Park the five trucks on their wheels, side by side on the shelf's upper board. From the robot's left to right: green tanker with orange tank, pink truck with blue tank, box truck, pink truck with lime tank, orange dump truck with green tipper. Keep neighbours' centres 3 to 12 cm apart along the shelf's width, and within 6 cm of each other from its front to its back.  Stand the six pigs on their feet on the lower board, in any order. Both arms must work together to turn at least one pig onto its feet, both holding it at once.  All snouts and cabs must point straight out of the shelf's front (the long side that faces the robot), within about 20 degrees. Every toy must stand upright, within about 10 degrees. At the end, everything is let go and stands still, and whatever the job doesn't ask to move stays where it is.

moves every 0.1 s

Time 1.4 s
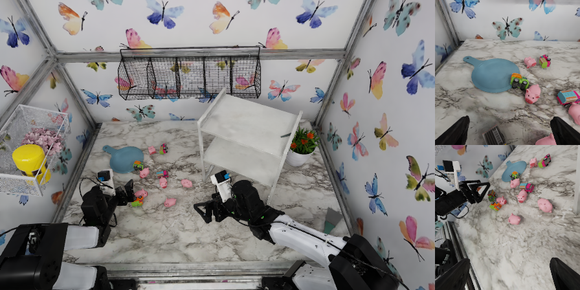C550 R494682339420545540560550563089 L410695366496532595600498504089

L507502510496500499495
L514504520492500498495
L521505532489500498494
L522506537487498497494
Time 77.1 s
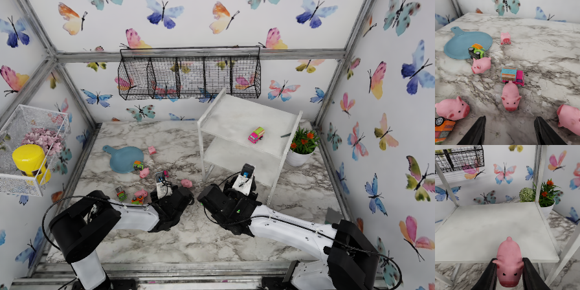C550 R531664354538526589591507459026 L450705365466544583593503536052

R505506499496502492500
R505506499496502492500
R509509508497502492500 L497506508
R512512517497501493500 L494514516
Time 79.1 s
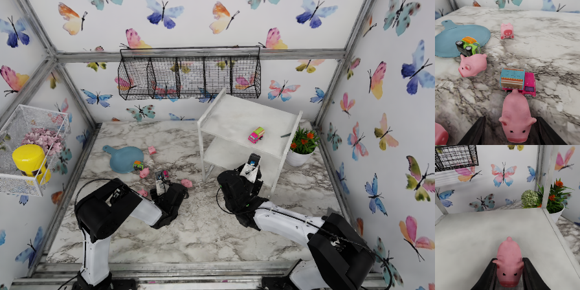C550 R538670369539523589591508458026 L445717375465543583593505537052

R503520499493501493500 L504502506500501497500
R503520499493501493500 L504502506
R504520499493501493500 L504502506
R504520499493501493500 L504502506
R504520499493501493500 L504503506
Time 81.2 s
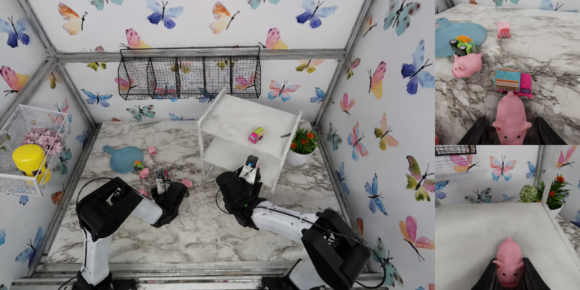C550 R538675369540525588591502458026 L446717376466544583593503536052

R501502499499500499514 L501499500500500500468
R501502499499500499512 L501499500500500500468
R501502499499500499507 L500499500500500500482
R501501499
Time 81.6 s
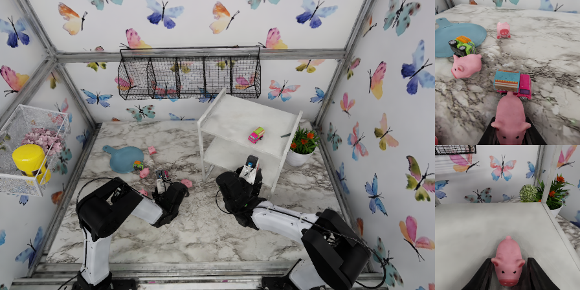C550 R538675369540525588591501458038 L446717376467544583593503536025

R501501499
hold
L500500500500500500506
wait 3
R494497489 L503488496
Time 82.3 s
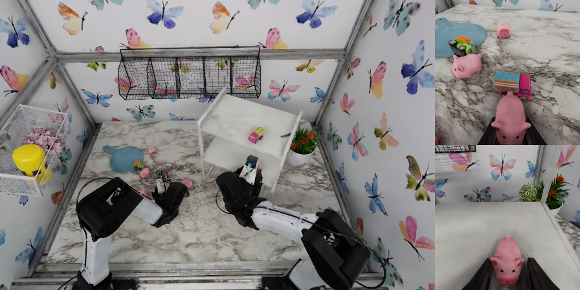C550 R538675369541526588591500458038 L446717376467544583593503536025

R488494479 L506477492
R485489468 L510464487500502500500
R483484461 L514452484501503500500
R489481463502502501500 L514454484502504500500
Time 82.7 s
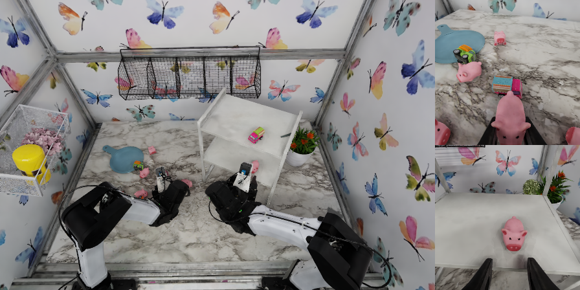C550 R533675361538528588592498461038 L449710374469545584594501534025

R500484467502500501500 L518462482501507502500
R510489469502497501500 L522470480501510503500
R513491474502495501500 L523476480501511503500
R514495477501491500500 L527475481502513503500
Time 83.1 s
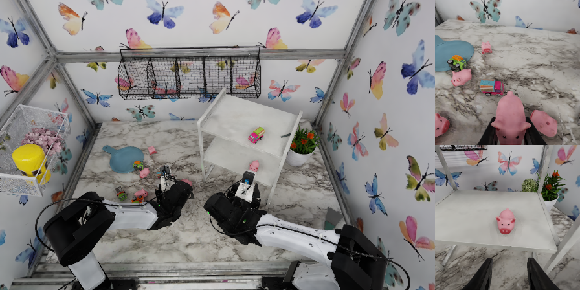C550 R534672351533528590594500466038 L458698370479542588597498524025

R513498480500488500500 L529476481501515504500
R510500483498486500500 L529478482501516504500
R507499484498483501500 L532476484501517503500
R505500485498481501500 L534474486502518503500
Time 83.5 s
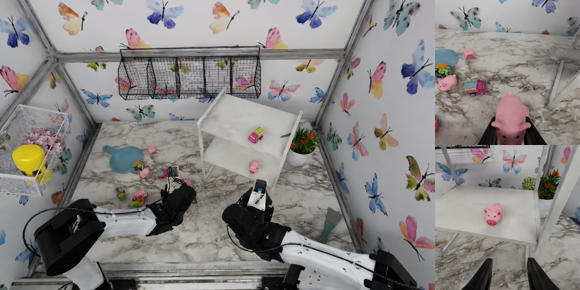C550 R540672345524530593597500475038 L467693366491541591599499511025

R505502486497482500500 L533475488502518502500
R505502486497482500500 L537471491503519502500
R505502486496481499500 L541467494504520500500
R505506485496482498500 L539466496504519499500
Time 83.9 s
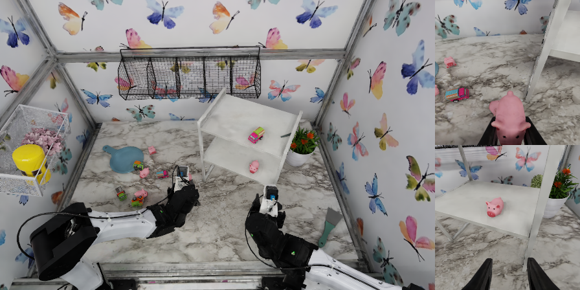C550 R544672339505531595600503494038 L478688364507540591600501492025

R504508485495482496500 L541464498505519499500
R502508486495483496500 L542462500505520499500
R502510487495484496500 L541464500505519498500
R498508491496488497500 L540466502505520499500
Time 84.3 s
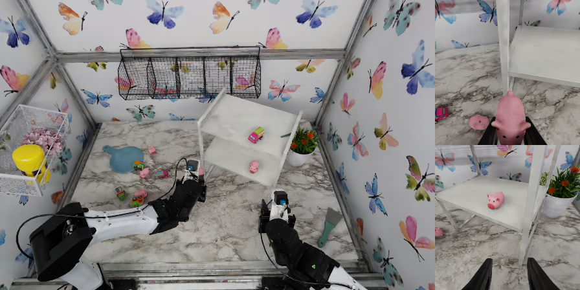C550 R548673336494533594600503505038 L489679365522537590597500476025

R494506494497491497500 L536471503504519500500
R492504497498494498500 L534474504504518500500
R494502498499496499500 L529480503503515500500
R494500499500496500500 L523486503502513501500
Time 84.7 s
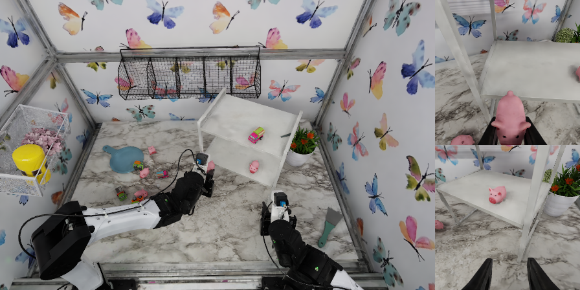C550 R548675335492535593600500509038 L498673367536535587592499462025

R495499499500497501500 L519489502502511501500
R495499499 L516489502502509501500
R496498500 L514490501502508501500
R496497500 L513491501502507501500
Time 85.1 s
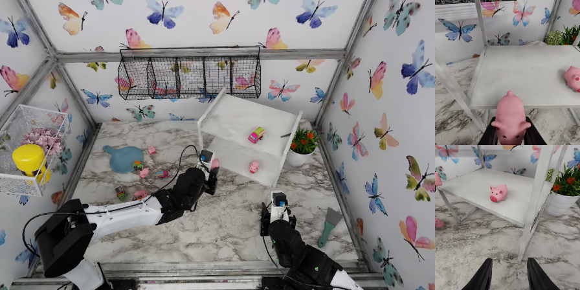C550 R547675335491536593599499510038 L502670368542534584589500455025

R496497500 L512491501502506501500
R496497500 L512491501502506501500
R496497500 L511491501502506501500
R496497500 L508493501501505501500
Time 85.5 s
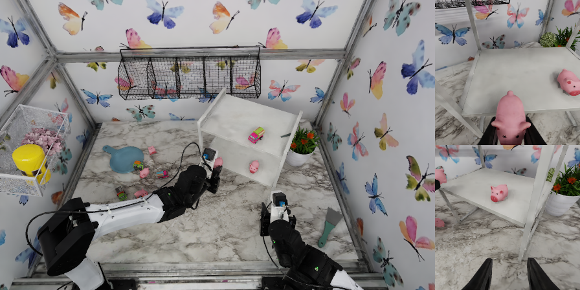C550 R547675335491536593599500510038 L505669368545533583588500452025

R497497500 L505494500501503501500
R497497500 L504495500
R497497500 L503496499
R497497500 L503496499
